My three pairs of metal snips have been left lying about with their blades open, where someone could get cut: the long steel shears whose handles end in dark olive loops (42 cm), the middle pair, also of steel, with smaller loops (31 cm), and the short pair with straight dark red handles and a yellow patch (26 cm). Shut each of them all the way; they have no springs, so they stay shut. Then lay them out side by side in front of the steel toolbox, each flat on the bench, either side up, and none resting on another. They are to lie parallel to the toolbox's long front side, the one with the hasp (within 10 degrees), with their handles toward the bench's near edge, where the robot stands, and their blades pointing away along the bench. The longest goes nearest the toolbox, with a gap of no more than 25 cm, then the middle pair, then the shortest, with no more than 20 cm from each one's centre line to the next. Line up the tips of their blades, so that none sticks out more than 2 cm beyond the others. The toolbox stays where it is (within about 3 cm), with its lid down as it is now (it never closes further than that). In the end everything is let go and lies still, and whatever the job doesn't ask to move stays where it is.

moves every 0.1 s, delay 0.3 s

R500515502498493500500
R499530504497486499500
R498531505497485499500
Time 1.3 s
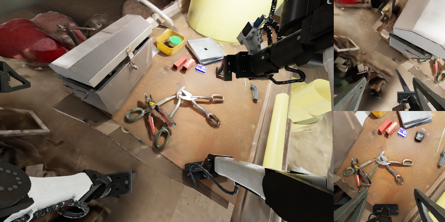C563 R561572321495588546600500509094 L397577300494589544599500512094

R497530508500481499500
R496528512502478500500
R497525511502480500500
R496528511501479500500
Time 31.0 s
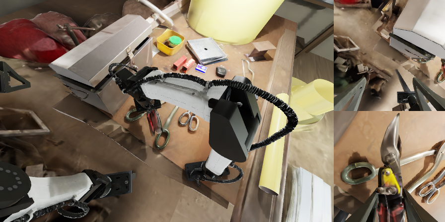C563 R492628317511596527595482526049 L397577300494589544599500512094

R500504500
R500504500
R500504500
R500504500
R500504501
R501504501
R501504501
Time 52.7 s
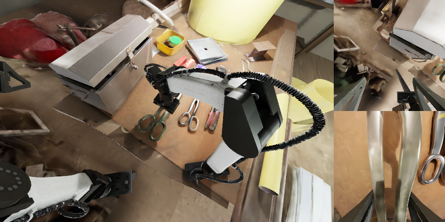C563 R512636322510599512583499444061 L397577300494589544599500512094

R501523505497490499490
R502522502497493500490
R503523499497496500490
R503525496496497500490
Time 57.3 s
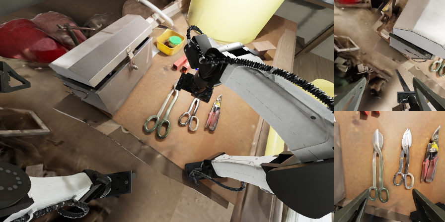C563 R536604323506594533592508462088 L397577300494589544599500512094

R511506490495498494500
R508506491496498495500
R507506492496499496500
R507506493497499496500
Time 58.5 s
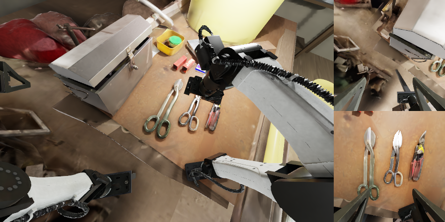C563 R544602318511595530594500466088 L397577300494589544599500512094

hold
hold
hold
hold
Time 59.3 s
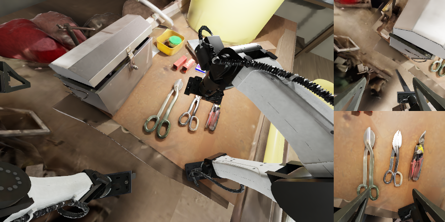C563 R544602318512595530594499466088 L397577300494589544599500512094

hold
hold
hold
hold
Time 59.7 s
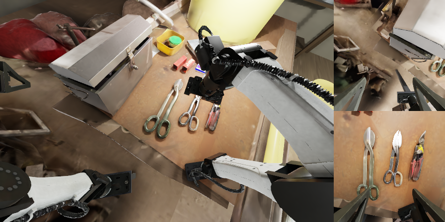C563 R544602318512595530594499466088 L397577300494589544599500512094

done
